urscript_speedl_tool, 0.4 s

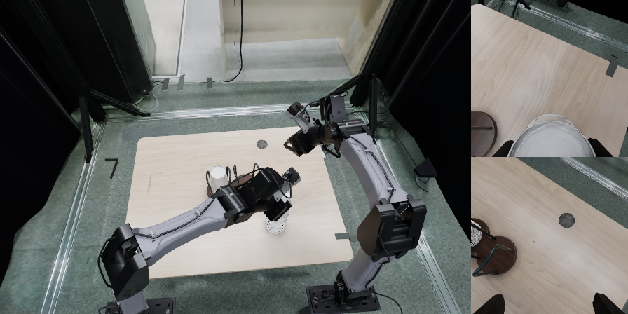R 181 707 550, -45 75 49, 74 0 68, 73. L 125 743 354, 59 70 40, 56 0 -83, 59. Camera 954, -1 83 56, 100 2 0

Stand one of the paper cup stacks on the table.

speedl(in_tool([0.000, 0.000, 0.000, 0.00, 0.00, 0.00]), a=5) # right
rq_move(51) # right
speedl(in_tool([-0.061, 0.000, 0.040, 0.00, -0.06, 0.00]), a=5) # left
rq_move(96) # left
